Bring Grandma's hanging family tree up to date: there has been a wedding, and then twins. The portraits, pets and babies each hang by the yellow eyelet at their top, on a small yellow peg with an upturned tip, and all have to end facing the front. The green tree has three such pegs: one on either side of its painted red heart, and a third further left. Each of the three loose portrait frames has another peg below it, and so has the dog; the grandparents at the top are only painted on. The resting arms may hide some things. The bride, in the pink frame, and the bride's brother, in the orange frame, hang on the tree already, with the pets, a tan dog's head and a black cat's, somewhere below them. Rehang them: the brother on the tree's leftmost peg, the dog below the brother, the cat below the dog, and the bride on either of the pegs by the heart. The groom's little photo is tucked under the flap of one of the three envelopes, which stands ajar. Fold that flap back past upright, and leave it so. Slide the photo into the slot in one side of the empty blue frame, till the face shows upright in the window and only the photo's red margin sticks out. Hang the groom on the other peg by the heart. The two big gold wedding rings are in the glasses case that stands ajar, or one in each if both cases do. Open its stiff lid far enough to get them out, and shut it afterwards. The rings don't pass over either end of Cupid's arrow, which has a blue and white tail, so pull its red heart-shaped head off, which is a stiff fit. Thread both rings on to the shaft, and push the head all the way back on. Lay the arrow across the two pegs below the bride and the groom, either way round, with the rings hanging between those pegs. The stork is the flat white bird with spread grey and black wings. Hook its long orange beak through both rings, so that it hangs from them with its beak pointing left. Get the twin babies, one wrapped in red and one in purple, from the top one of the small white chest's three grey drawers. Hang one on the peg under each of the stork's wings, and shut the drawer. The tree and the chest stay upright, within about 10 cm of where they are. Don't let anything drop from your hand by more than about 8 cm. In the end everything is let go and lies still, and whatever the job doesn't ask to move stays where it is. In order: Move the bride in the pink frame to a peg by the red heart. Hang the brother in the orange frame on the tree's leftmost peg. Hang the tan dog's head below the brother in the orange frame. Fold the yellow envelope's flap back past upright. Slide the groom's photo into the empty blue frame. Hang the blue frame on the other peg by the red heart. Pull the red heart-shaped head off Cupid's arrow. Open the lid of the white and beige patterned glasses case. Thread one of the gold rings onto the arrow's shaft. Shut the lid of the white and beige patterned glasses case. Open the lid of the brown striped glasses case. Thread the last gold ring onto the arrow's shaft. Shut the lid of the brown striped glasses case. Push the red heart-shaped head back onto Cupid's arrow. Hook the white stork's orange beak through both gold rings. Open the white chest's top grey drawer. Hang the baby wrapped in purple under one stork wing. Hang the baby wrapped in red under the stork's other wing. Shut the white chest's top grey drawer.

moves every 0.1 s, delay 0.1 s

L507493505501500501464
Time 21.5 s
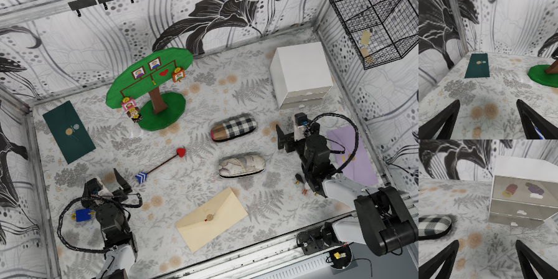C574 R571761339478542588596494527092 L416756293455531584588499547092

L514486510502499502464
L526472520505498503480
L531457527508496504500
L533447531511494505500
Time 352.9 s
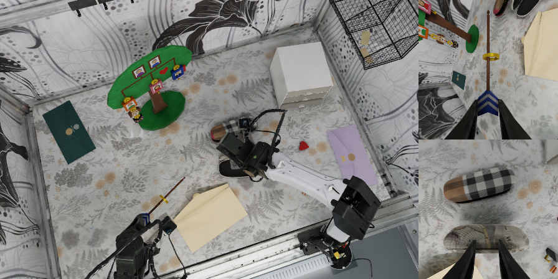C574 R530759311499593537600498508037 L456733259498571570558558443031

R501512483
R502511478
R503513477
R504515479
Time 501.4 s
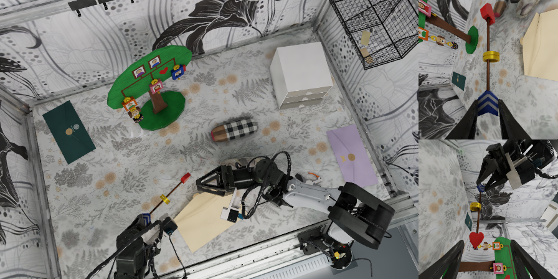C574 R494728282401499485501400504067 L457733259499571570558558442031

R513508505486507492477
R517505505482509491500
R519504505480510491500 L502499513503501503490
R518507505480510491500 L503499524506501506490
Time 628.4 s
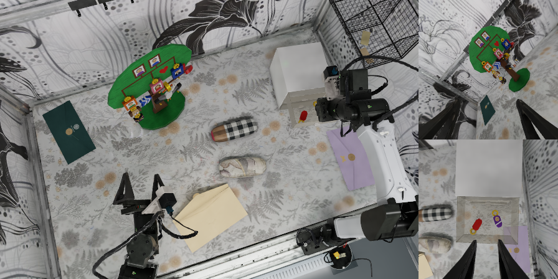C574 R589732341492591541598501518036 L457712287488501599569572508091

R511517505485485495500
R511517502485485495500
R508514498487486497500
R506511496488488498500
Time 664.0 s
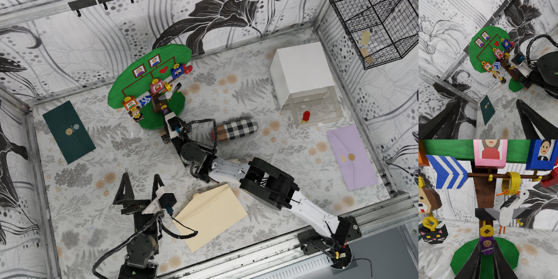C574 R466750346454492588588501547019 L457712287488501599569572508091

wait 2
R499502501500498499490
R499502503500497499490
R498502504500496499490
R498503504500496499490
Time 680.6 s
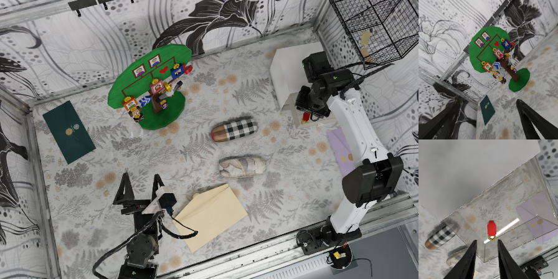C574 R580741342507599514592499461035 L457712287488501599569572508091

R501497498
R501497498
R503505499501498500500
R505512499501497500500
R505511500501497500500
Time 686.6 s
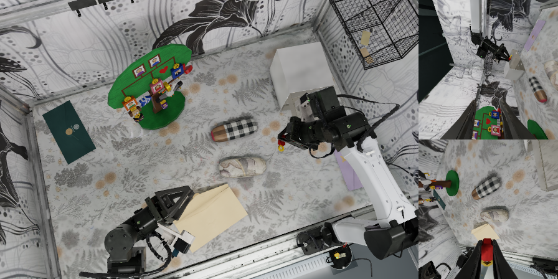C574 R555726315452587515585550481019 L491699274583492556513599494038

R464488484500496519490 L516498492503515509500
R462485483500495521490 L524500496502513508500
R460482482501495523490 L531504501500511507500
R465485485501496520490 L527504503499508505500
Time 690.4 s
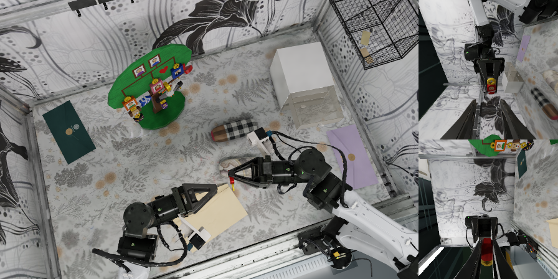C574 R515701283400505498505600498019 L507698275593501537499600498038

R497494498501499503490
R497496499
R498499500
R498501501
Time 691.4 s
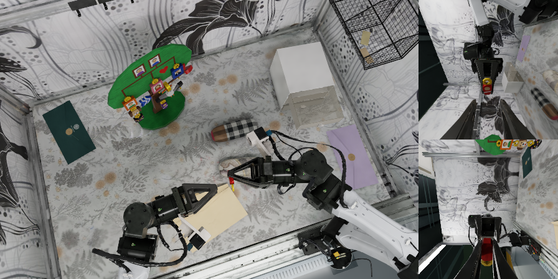C574 R515699283400501497501600499019 L507698275593501537499600498038

R499502500
hold
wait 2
L506500504500501500500
L511500507501503500500
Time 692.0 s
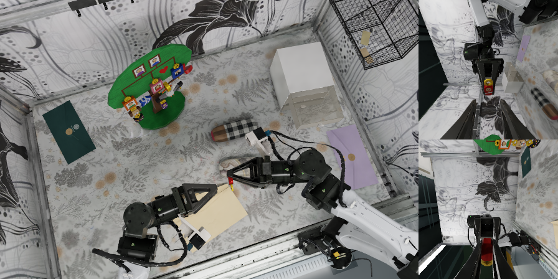C574 R514699283400502497502600499019 L507698275593501537499600498038

L515499510502503500500
L514496510504502500500
L510493506505501499500
L508492505505501499500
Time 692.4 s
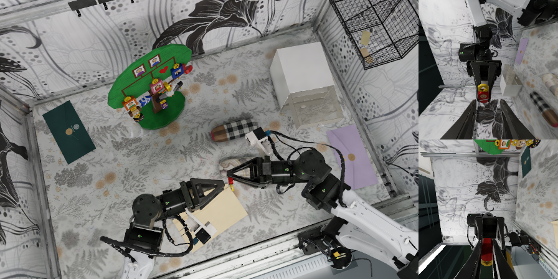C574 R514699283400502497502600499019 L511701277594503534498600495038

L507492504504500499500
L508492504504500499500
L508492504504500499500
L508493504504499499500
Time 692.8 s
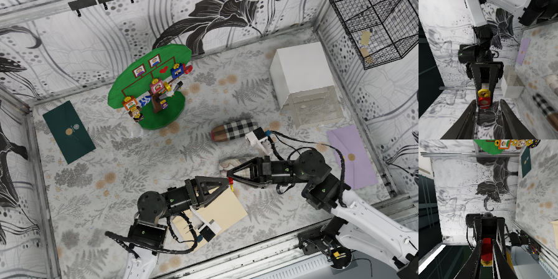C574 R514699283400502497502600499019 L514700279595502532499600497038

L507494505503499499500
L504494503503499499500
L501493503503499499500
L500493502503499499500
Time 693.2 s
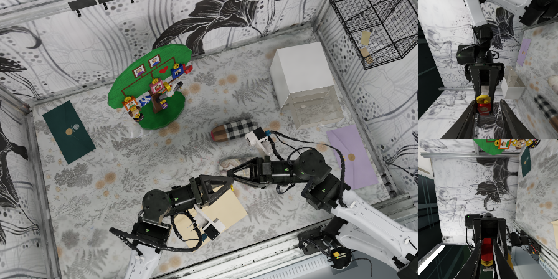C574 R514699283400502497502600499019 L517700279595502532499600497038

L500493502503499499500
L500494502503499499500
L500494502503500499500
L499494501503500500500
L499494501
L499494501
L499496501
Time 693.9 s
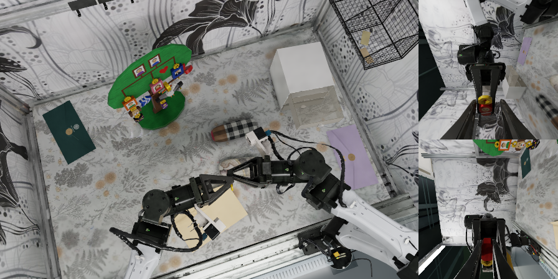C574 R514699283400502498502600499019 L517700280595502532499600498038

L499497501
L499497500
L499497501
L499497501
L499497501
L499498500
L499498500
hold
L499498500
L499498500
L500498500
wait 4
L499499500500500499462
L499500500500500500462
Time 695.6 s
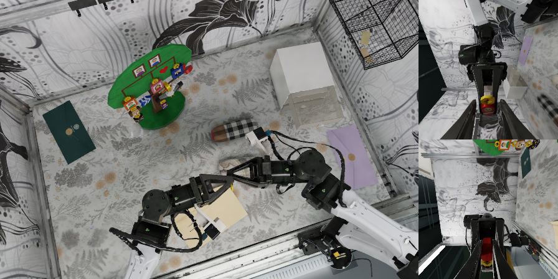C574 R514699283400502498502600498019 L517698280595501532499600500030

L500501500499500500479
L500500500500500500481
L500500500500500500481
L500500500500500500481
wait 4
R500500500500500499526
R500500500500500499526
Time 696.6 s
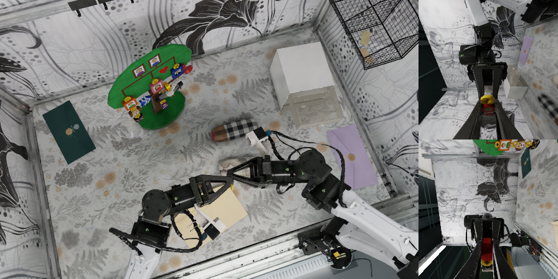C574 R514699283400502498502600498019 L517698280595501532499600500019

R500500500500500499522
hold
hold
R500498501
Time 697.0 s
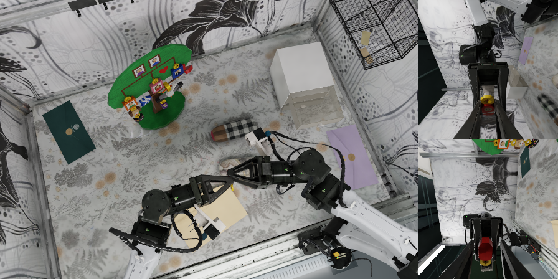C574 R514700283400503497503600498044 L517698280595501532499600500019

R500497501
R504496501501498501500
R507496502501496501500
R511495502501495501500
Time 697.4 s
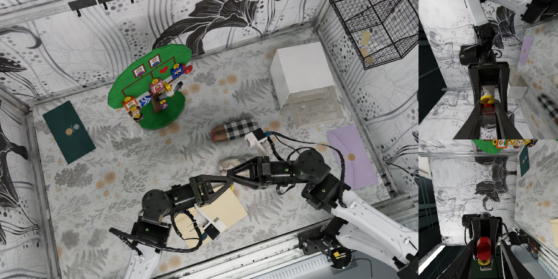C574 R514700282400503496503600498044 L517698280595501532499600500019

R514495502501494501500
R520491501501495501500
R524487499501497501500
R524486499
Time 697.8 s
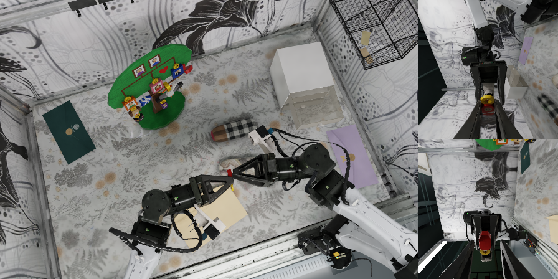C574 R519700283400503492503600498044 L517698280595501532499600500019

R521487498
R517490500
R514492501
R512493501
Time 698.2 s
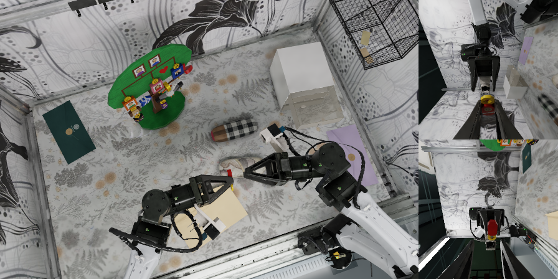C574 R525696283400502491502600499044 L517698280595501532499600500019

R511492500
R510492501
R510492501
R510492502
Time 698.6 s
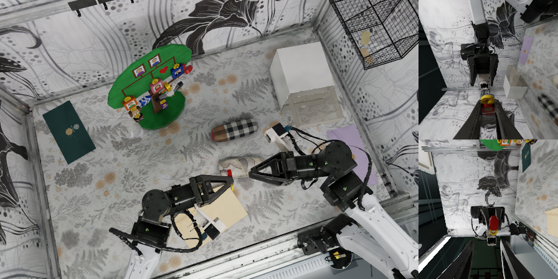C574 R528695283401502490502600498044 L517698280595501532499600500019

R507493502
R505494502
R503495501
R502496502
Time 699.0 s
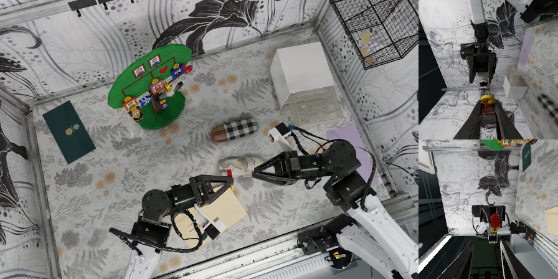C574 R530694283401502489502600498044 L517698280595501532499600500019

R502495503
R502495503
R502495503
R502495503
R502495503
R502496503
R501497502
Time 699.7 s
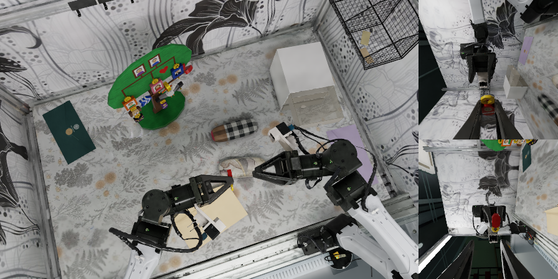C574 R530694283401502490502600498044 L517698280595501532499600500019

hold
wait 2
R503504503502502498500 L499502503499497497490
R506509506505504495500 L498503506498494494490
R510517511509507490500 L495507512495490488490
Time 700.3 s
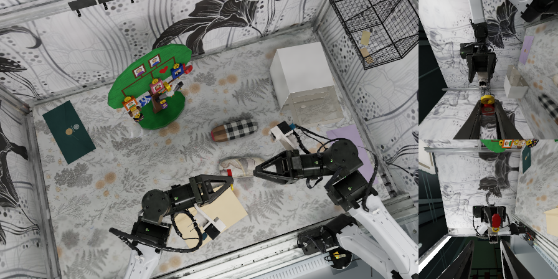C574 R530693283400502490502600499044 L517698280594501533499600501019

R514524515512510487500 L494512516492487484490
R517530517514512483500 L493513520491484481490
R519536519514513481500 L492507522492482478490
R520537519515514480500 L491502523494481477490
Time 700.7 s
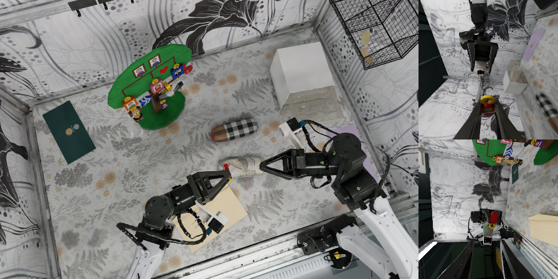C574 R535698288401514501514598511044 L515703285589493545511599494019

R522537519515514479500 L489500524494480476490
R524536519516514479500 L487499525495480476490
R526532520516514479500 L485499525495479475490
R527531520517514479500 L484500526494479475490
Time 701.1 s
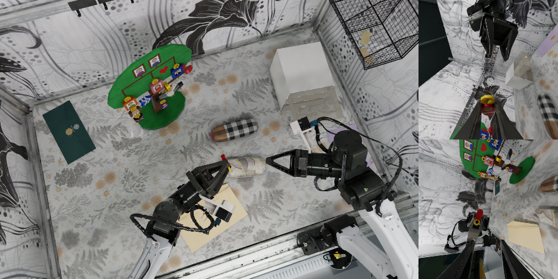C574 R541706294406530518534591523044 L515706293576481562531595491019

R528530520516514479500 L483501525494479475490
R530530521516514479500 L483501525494479475490
R532532522516515479500 L482501525494479475490
R535536523515515479500 L482498526495479475490
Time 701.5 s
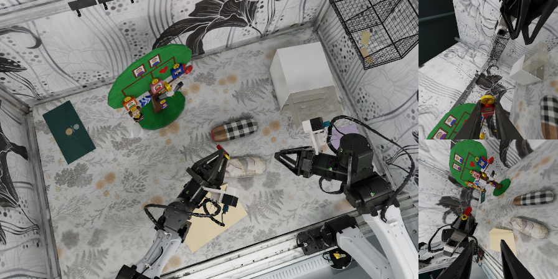C574 R550712299416541537553578533044 L512709302558474577549587492019

R537539524514515478500 L482494526496479474490
R538537525514515478500 L482494527497479474490
R537535524514515479500 L482497526496479474490
R536532523515514479500 L481501527495479475490
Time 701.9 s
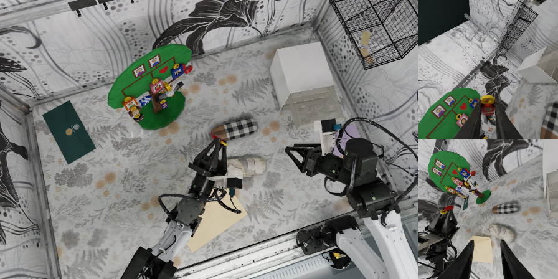C574 R560720306432548555571561534044 L510711311536469588567575499019

R536528524516514480500 L481503527495479475490
R536525526517514480500 L481506529495479475490
R537524527518515480500 L482510530494480475490
R538524528518515480500 L482515531492480476490
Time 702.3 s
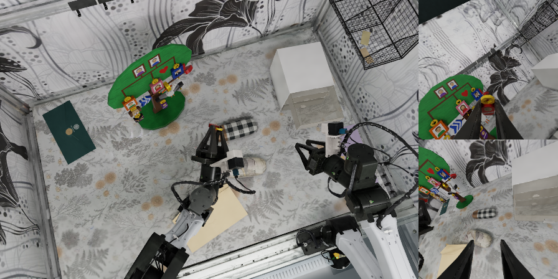C574 R571728311450551570585541532044 L507711320510468594580558511019

R539522529519515480500 L482519531491481477490
R529514522514511486500 L487518521493486484490
R528513522515511486500 L488522520492486484490
R530514524517511485500 L488525522491486484490
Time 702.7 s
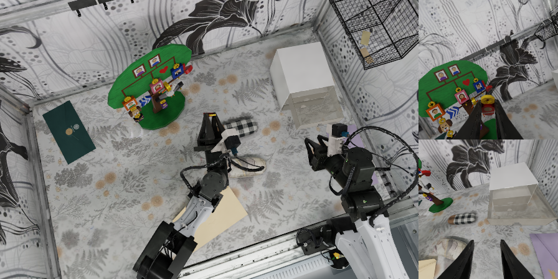C574 R581736317467548581594521525044 L502713329486473595587542524019

R529526526516512485500 L488527527491484481490
R526531526514511487500 L488530528491483480490
R516519521512508491500 L489528518492487486490
R510512517510505495500 L488532517491487486490
